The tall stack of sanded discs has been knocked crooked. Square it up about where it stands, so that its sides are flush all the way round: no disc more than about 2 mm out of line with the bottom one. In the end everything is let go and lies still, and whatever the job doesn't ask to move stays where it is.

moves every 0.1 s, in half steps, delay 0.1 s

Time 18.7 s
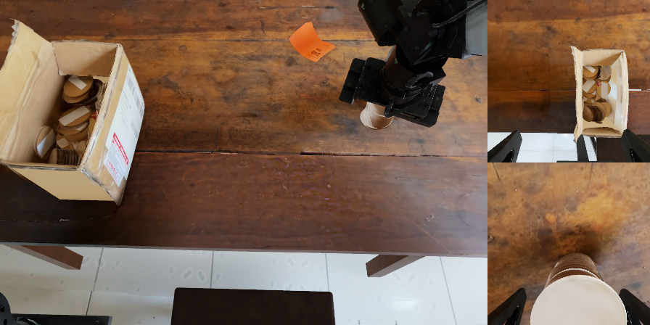C563 R558615335513594531593499464093 L419549316502588547600500496095

R492496507502436501500
R492496507504436502500
R490496506504434502500
R490496506504434502500
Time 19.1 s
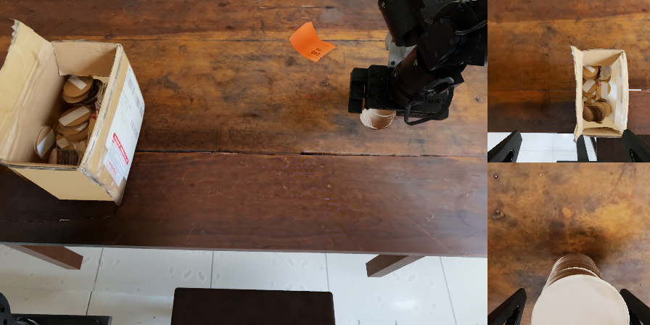C563 R559615335505594533599499488093 L419549316502588547600500496095

R488494505504434500500
R488494505504434500500
R489496503504434502500
R489496503504434502500
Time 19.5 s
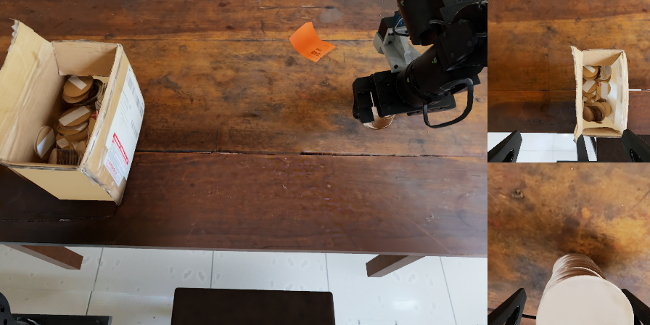C563 R559615335494594532598499520093 L419549316502588547600500496095

R490496502504434502500
R489496499504432502500
R489496499503432504500
R492498498501436503500
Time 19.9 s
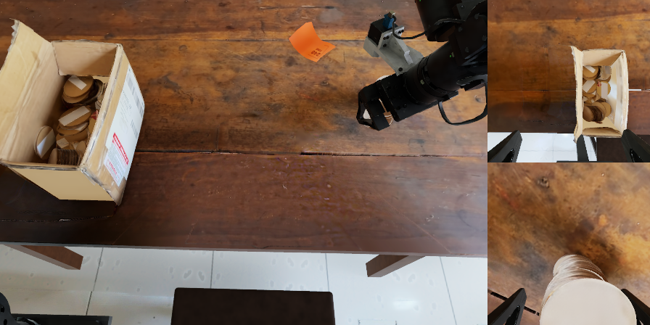C563 R560615335485594530588499547093 L419549316502588547600500496095

R489496499501438503500
R487498503500444504500
R487504503498450504500
R493510501495458504500
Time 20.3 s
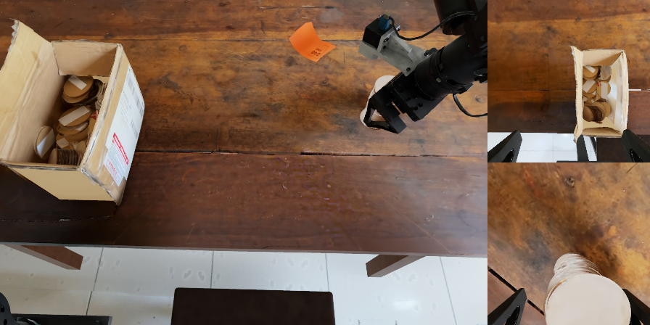C563 R560613335478594527573497569093 L419549316502588547600500496095

R494512499494464504500
R495510502494470504500
R494510504495476504500
R493510501495482504500
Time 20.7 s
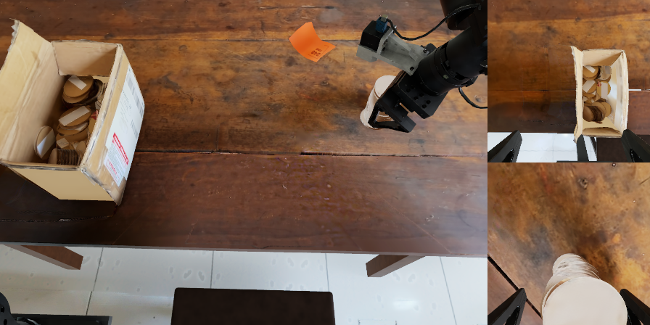C563 R561613336475594523562497579093 L419549316502588547600500496095

R492512498494488504500
R492512498493492505500
R493510501495494506500
R491510500495494506500
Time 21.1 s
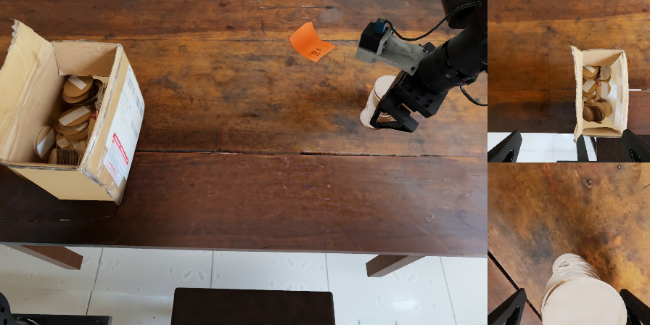C563 R561613336474594522558497581093 L419549316502588547600500496095

R493508501495496504500
R496504500
hold
hold
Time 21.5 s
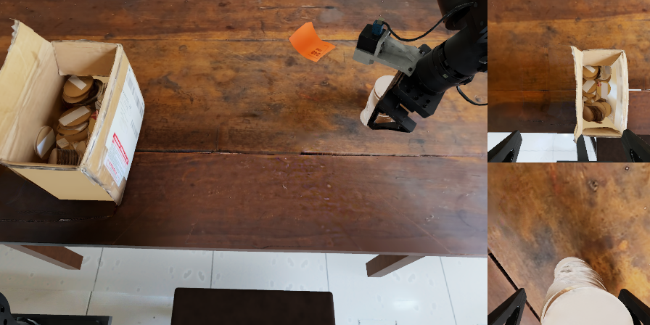C563 R560615336471594519556500583093 L419549316502588547600500496095

hold
hold
hold
R502500501500502500495
R502500501500500500495
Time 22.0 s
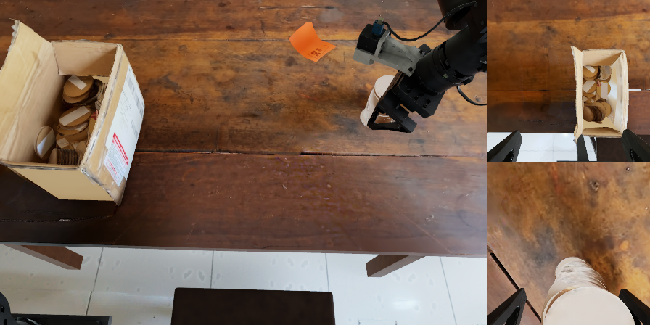C563 R559614336471594519556501583093 L419549316502588547600500496095

R500500500500500500492
R500500500500500500492
R500502500500500500492
R500502500500500500492
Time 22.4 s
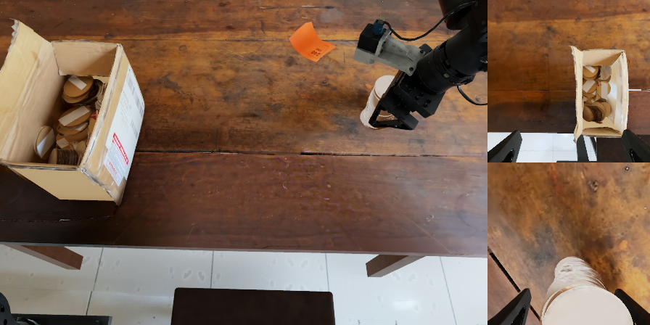C563 R560614336471594519556500583082 L419549316502588547600500496095

R500502500500500500492
R500502500500500500492
R500500500500500500492
R500500500500500500492
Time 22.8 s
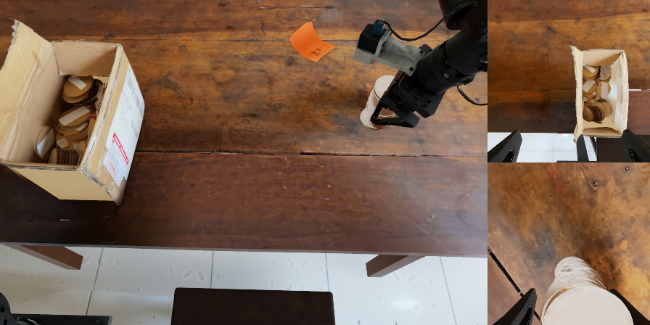C563 R560614336471594519556501583071 L419549316502588547600500496095

R500500500500500500492
R500500500500500500492
R500500500500500500492
R500500500500500500492
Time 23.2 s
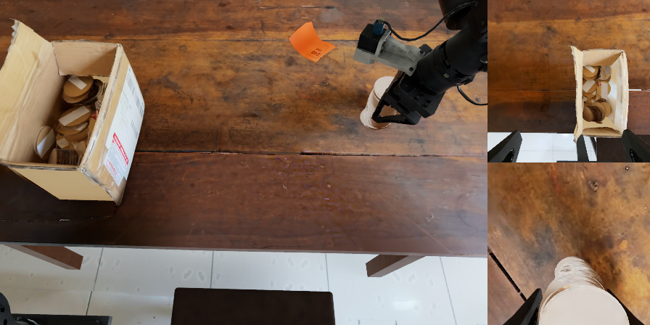C563 R560614336471594519556500583059 L419549316502588547600500496095

R500500500500500500492
R498500499500500500492
R498500499500500500494
hold
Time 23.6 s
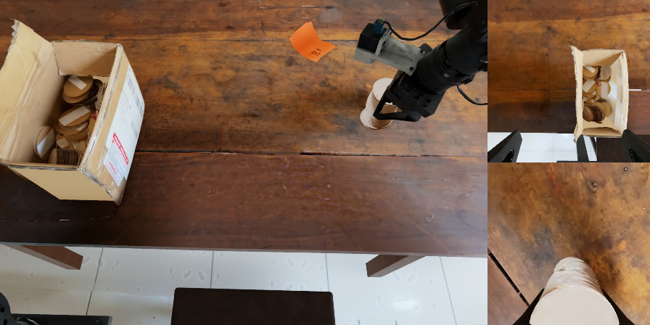C563 R560614337471594520556500583049 L419549316502588547600500496095

hold
hold
R499502497500500500537
R501500498500500500537
R501502498500500500520
